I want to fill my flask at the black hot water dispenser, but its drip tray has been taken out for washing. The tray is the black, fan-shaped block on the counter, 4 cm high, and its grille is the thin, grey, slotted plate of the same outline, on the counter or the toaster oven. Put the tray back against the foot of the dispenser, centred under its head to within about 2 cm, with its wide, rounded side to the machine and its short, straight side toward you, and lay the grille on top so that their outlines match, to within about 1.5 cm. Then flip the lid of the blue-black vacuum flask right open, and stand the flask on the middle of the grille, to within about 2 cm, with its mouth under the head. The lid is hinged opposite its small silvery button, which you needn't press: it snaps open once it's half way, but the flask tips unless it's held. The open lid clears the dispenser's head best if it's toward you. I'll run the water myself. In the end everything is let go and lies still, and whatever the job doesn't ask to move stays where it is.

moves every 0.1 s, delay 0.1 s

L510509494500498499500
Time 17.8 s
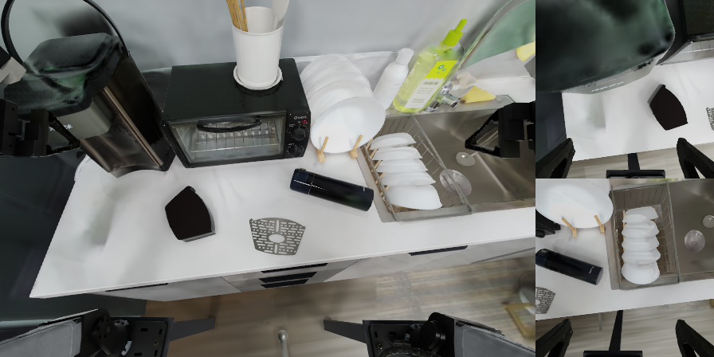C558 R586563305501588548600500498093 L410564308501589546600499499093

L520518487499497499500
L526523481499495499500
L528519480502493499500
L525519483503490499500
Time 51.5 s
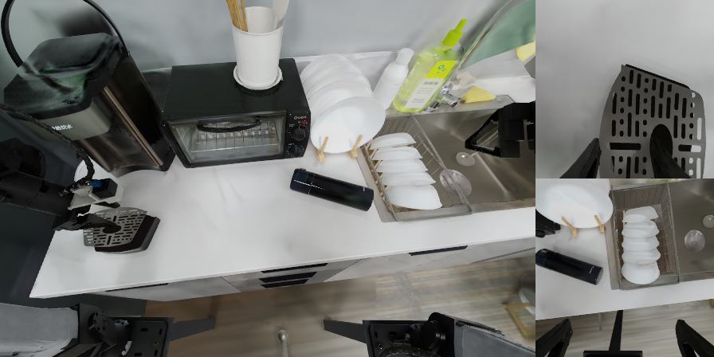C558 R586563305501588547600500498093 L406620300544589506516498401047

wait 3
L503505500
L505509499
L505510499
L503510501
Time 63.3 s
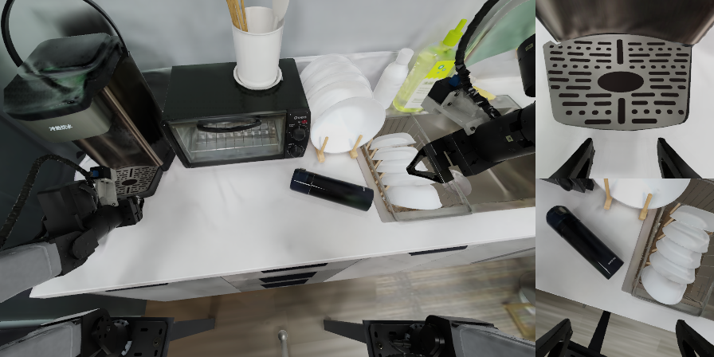C558 R571582310485593533590499544093 L404631315488570570599500517058

R469532514498471497500
R469534513497471497500
R470534512497471497500
R470534511498471497500
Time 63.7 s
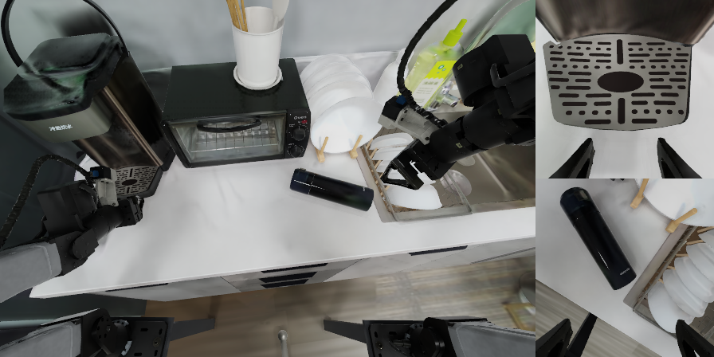C558 R563592314480595524574498567093 L404631315488570570599500517058

R472533510498472497500
R474529507498475497500
R478524506498479498500
R485516503499485499500
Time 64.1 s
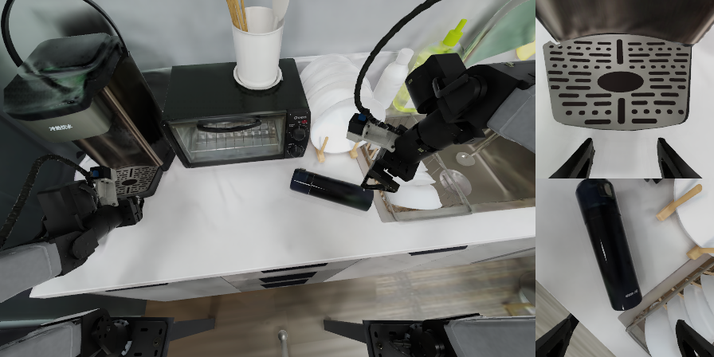C558 R555601318479596517555497584093 L404631315488570570599500517058

R489514501499488499500
R490513501499489499500
R488515500498489498500
R489516499497490498500
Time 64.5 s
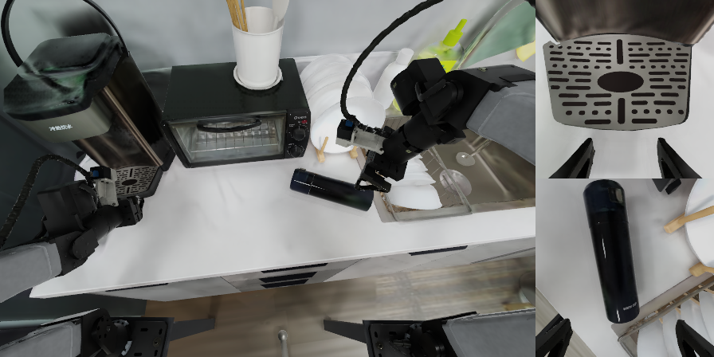C558 R552604320478596516545496589093 L404631315488570570599500517058

R491514498497491498500
R493512498497492498500
R493512499497492498500
R493512499497492498500
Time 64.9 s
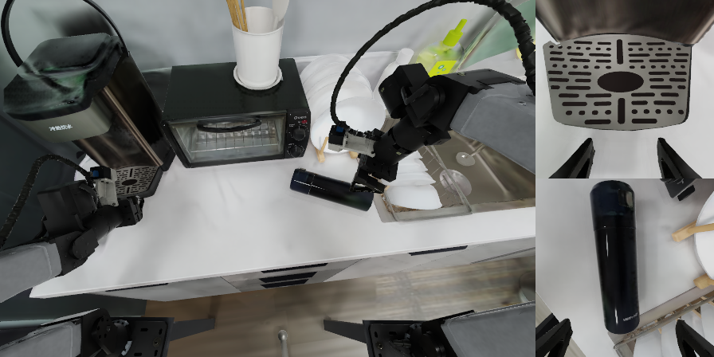C558 R549607320478597513538496592093 L404631315488570570599500517058

R495509499498494499500
R497505499499496499500
R498503498499497499500
R498503497498498499500
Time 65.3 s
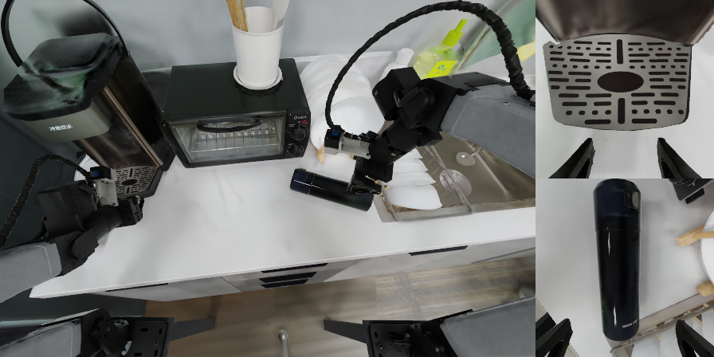C558 R548609321479597512534496594093 L404631315488570570599500517058

R498503497498498499500
R498503497498498499500
R498503497
R499503497
R500502498
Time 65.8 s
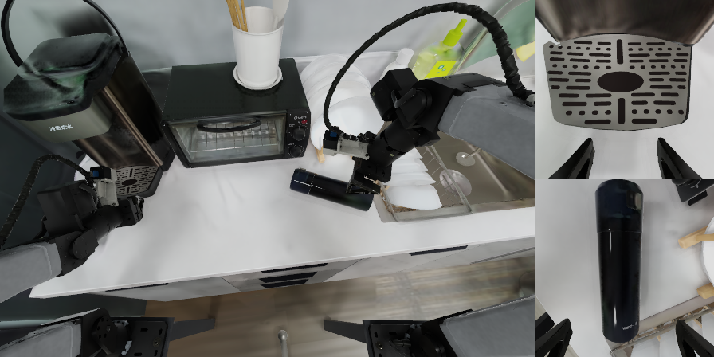C558 R548609321479597511533497594093 L404631315488570570599500517058

hold
hold
hold
hold
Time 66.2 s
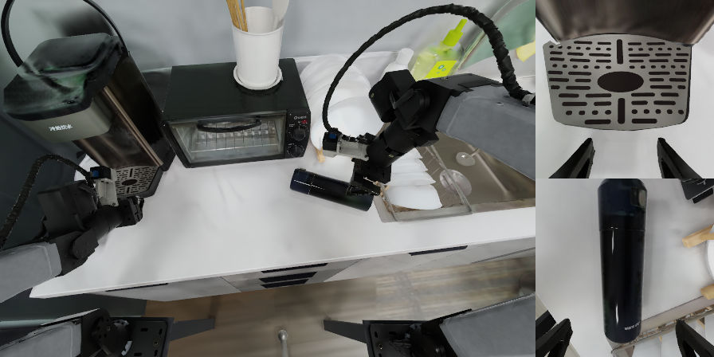C558 R548610320479597510532498595093 L404631315488570570599500517058

hold
R501508500498500493500
R502518499495501485500
R503528498493501480500
R506534497493502478500
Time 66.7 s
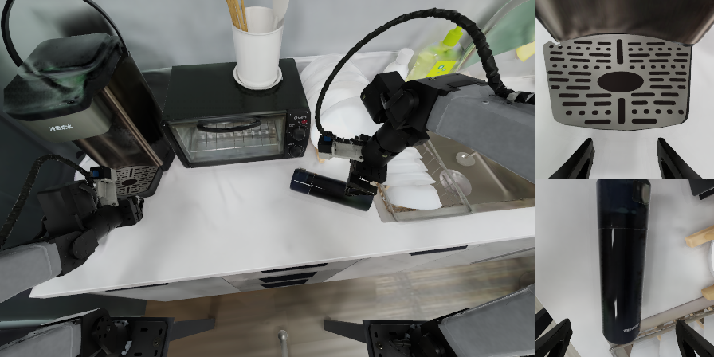C558 R547612321486599507530497595093 L404631315488570570599500517058

R511533497495504480500
R512531498497504483500
R511527499498504488500
R510525499499504491500
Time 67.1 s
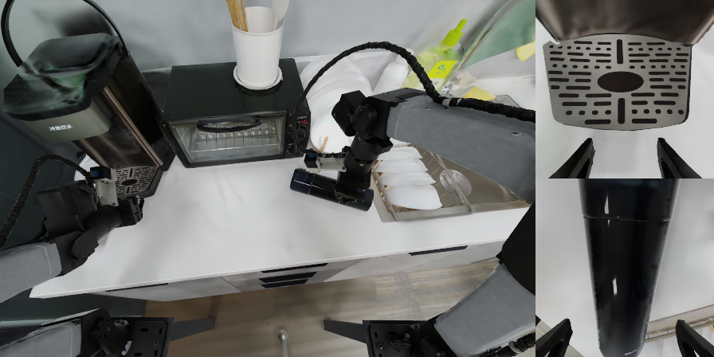C558 R548622320505600501529498596093 L404631315488570570599500517058

R508522498499504494500
R506519498500503496500
R504515497500503497500
R503513497500502498500
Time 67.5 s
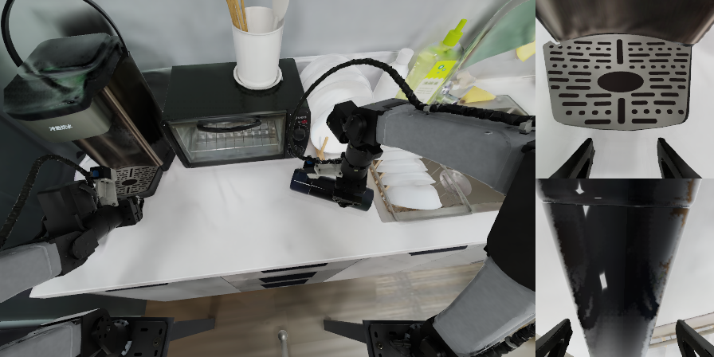C558 R549628320510599500530497595093 L404631315488570570599500517058

R503510497
R503508496
R503507496
R503507495
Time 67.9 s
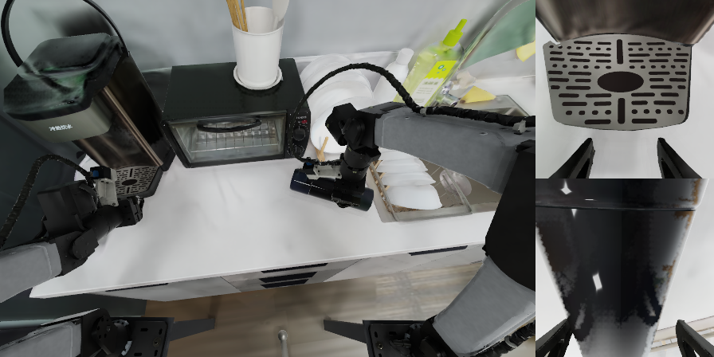C558 R549629321510599501530496595093 L404631315488570570599500517058

R503507495
R503507495
R503505495498502499460
R502503497499502499460
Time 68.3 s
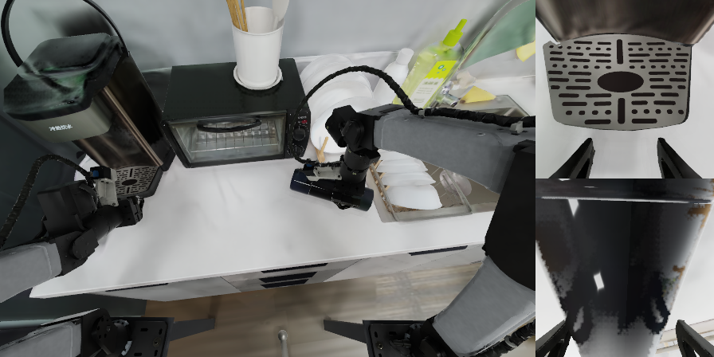C558 R550630320511599500530497595084 L404631315488570570599500517058

R501501499500501500475
R501501500500501500487
R501501500500501500486
R501501500500501500486
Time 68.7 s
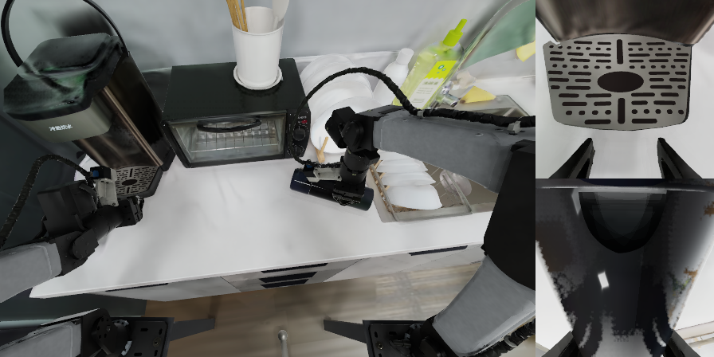C558 R550631320511599499531497595064 L404631315488570570599500517058

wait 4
R501492499
R501483499
R500469499
R500456499
R500458501
R499465503503498501490
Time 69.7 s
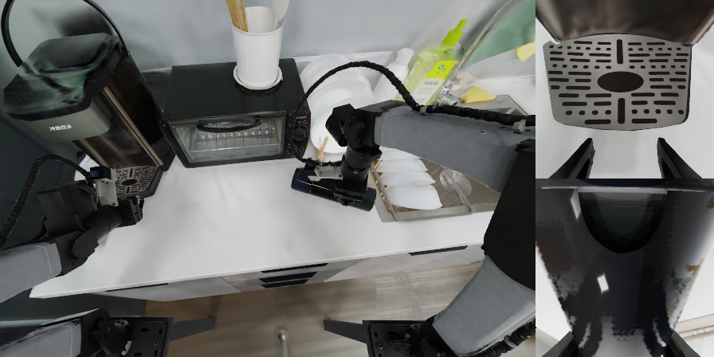C558 R550627319512599496533499594064 L404631315488570570599500517058

R500474501503498501490
R499475501503498501490
R499476504504498502490
R498476505505498502490
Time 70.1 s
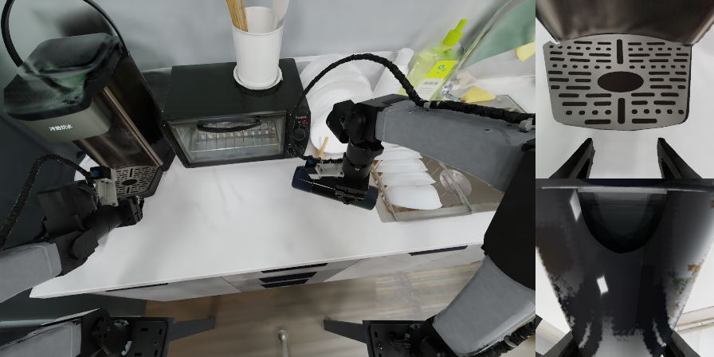C558 R550625318513599495533501594064 L404631315488570570599500517058

R498477505505498502490
R498481504505498502490
R499489503503498501490
hold
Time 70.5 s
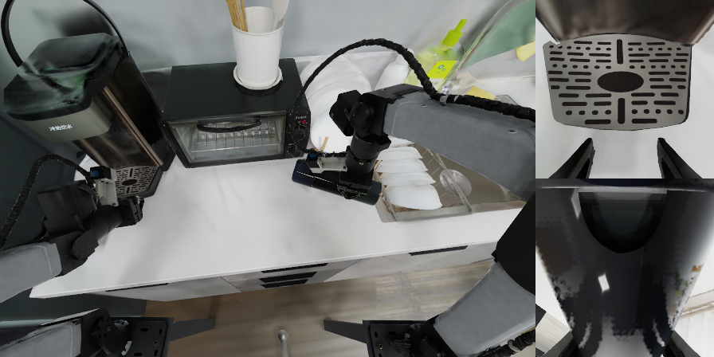C558 R550619319511599499533497594064 L404631315488570570599500517058

R500504500
R500504501
R500504501
R500504501
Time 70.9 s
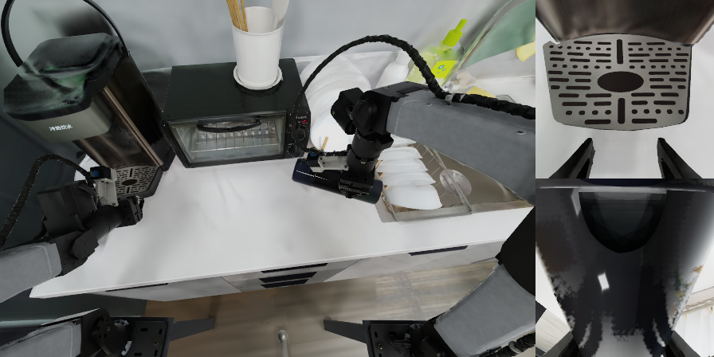C558 R550619319511599500532497595064 L404631315488570570599500517058

R500504501
R500504501
R499504501
R499504500
R500504500
R500504499
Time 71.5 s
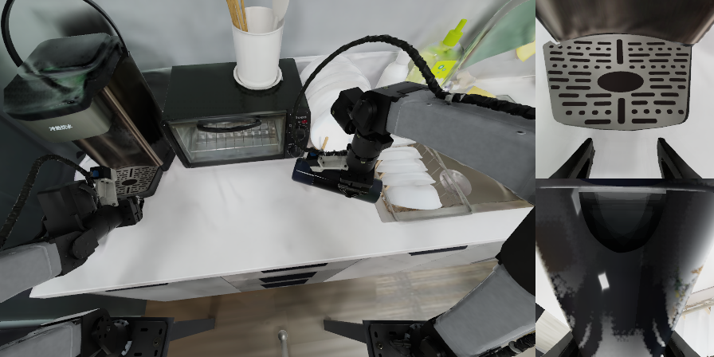C558 R550619320511599501531496595064 L404631315488570570599500517058

R500504499
R500503498
R500503498
R500501499
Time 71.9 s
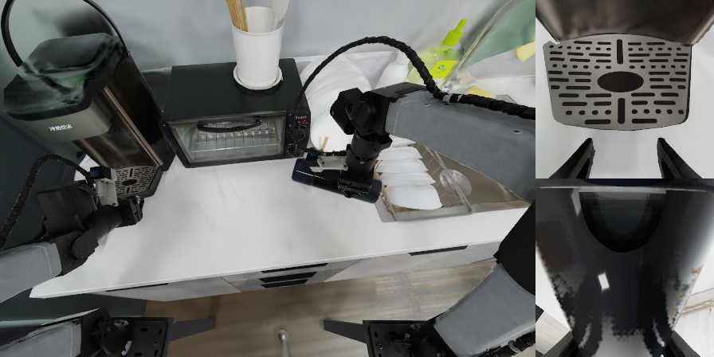C558 R550619320511599500531496595064 L404631315488570570599500517058

R500501499
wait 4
R486497496501500506490
R471494493503499513490
R467492492504499515490
R457486493507499520490
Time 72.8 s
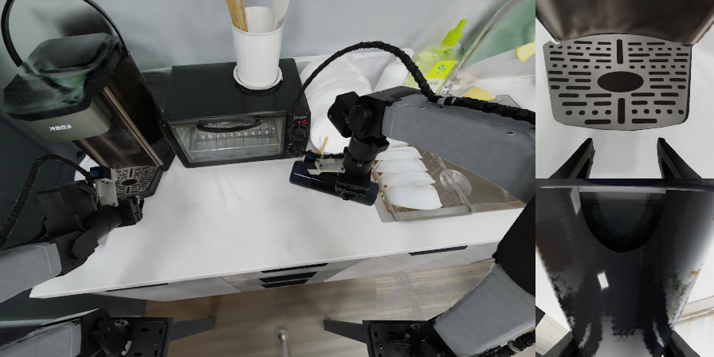C558 R547621318509600499530499595064 L404631315488570570599500517058

R452478496510500523490
R456476499510500522490
R452475499510500524490
R450477499510500525490
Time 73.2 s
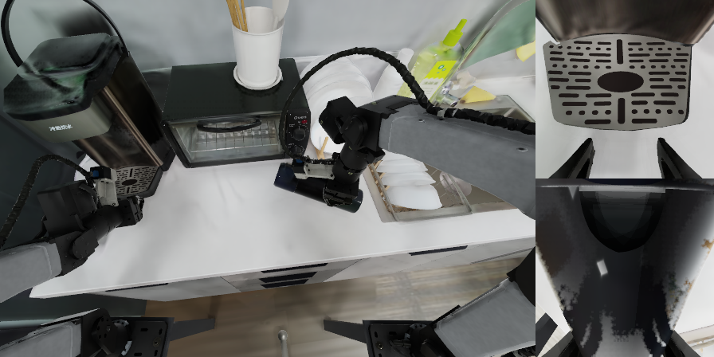C558 R536620314494600502529500596064 L404631315488570570599500517058

R454479500509501523490
R450476500510500525490
R446474502511500528490
R451474503510500526490
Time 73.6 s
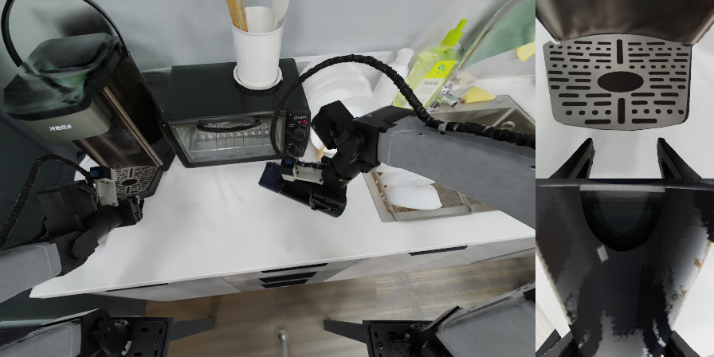C558 R526620312479598506528500596064 L404631315488570570599500517058

R446472504511500528490
R442470506511500530490
R447470507511499528490
R443468508512499530490
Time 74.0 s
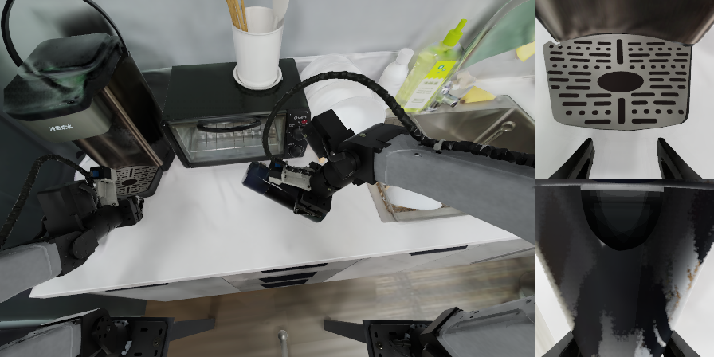C558 R515620309464593510528501596064 L404631315488570570599500517058

R440466510513499532490
R445465510512499530490
R441462511513498532490
R437460514514498535490
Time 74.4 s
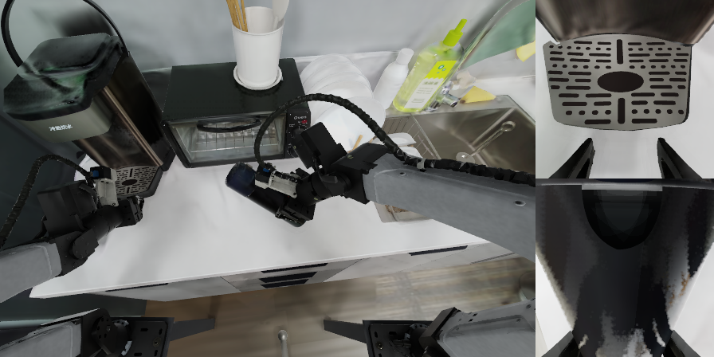C558 R504621308450586513529502596064 L404631315488570570599500517058

R444461514513498532490
R440462514513497533490
R437464517513497534490
R447467516512497530490
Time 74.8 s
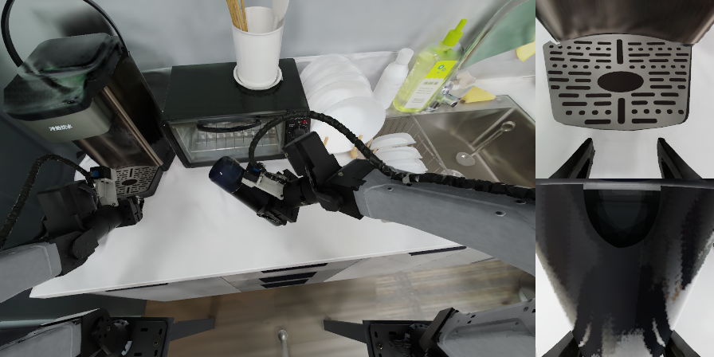C558 R492620308435574518529502596064 L404631315488570570599500517058

R446468514512496531490
R444463515513496533490
R437465515514496536490
R437466513514496536490
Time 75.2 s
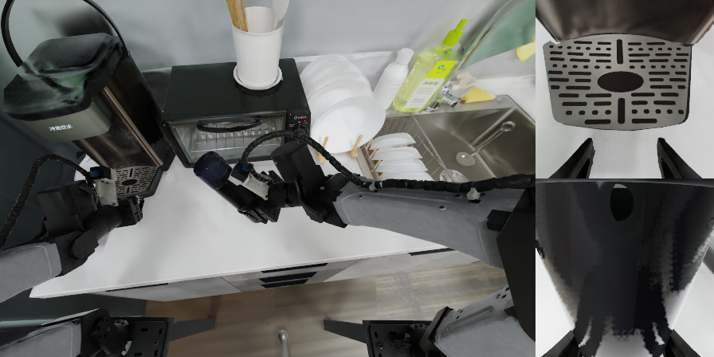C558 R480620311423560521528502596064 L404631315488570570599500517058

R452467510512496530490
R460468509510497527490
R464469509509497525490
R464470509509497524490
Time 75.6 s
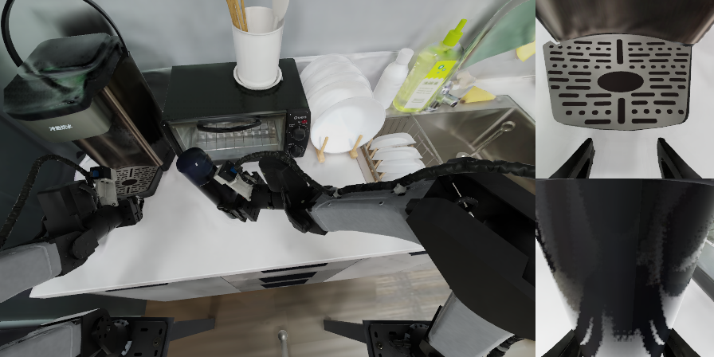C558 R468620314412542524527502596064 L404631315488570570599500517058

R467470507509497522490
R472470505508497520490
R476471504508498518490
R478471504508498517490
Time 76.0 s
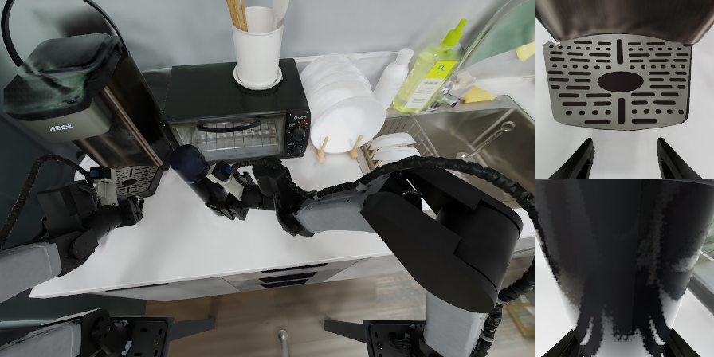C558 R461620315408531524526502597064 L404631315488570570599500517058

R480471504508498516490
R481471504508498516490
R482471504508498515490
R484471504508498515490
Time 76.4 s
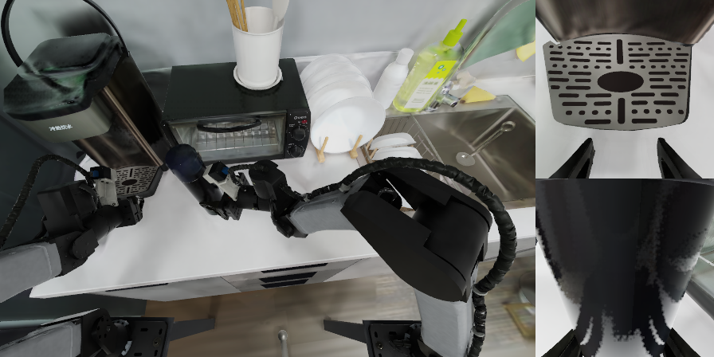C558 R457621316406525524525503597064 L404631315488570570599500517058

R487471503507498513490
R489471502507499512490
R491471501507499511490
R491471501507498511490
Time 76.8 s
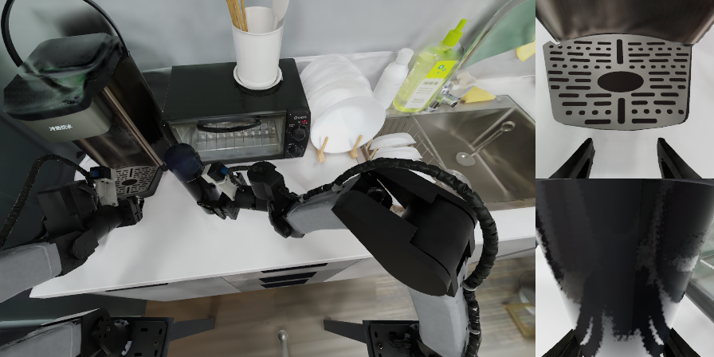C558 R456621316405522524525503597064 L404631315488570570599500517058

R491471501507498511490
R491471502507498511490
R492471501507498510490
R493472501508499510490
